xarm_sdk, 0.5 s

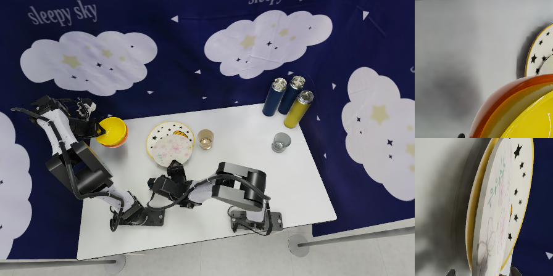R 202 102 50, 83 26 -49, 47 13 87, 36. L 287 390 173, 37 -27 -89, 0 -96 29, 15. Camera -135 -46 937, 47 2 -88, 4 -100 0
right.set_servo_cartesian([201.9, 102.3, 50.5, 119.3, -0.6, 106.8])
right.set_gripper_position(337)
left.set_servo_cartesian([287.3, 390.2, 172.7, 161.7, -20.4, 6.6])
left.set_gripper_position(139)

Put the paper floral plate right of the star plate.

right.set_servo_cartesian([206.5, 103.0, 47.2, 119.2, 0.3, 107.1])
right.set_gripper_position(0)
left.set_servo_cartesian([287.3, 390.2, 172.7, 161.8, -20.5, 6.6])
left.set_gripper_position(106)
